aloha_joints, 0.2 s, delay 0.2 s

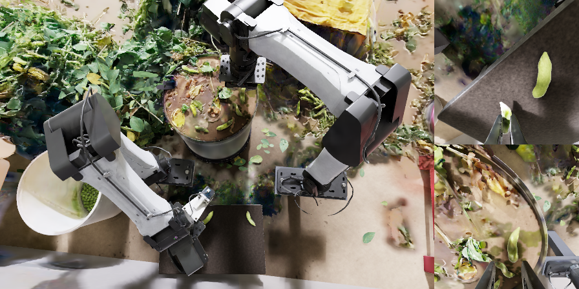R joints 47 100 93 -83 0 48, 218 0 361, 0 0 -100, -2 -100 0, 29. L joints -143 77 31 -43 1 -109, -143 124 194, -2 1 -100, -57 -82 1, 10. Camera -71 5 927, 22 7 -97, 9 -99 -6
[-2.493, 1.352, 0.541, -0.748, 0.016, -1.896, 0.10, 0.814, 1.754, 1.623, -1.445, -0.001, 0.833, 0.31]

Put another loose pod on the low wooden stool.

[-2.497, 1.331, 0.538, -0.789, 0.002, -1.891, 0.08, 0.814, 1.754, 1.623, -1.444, 0.002, 0.829, 0.31]
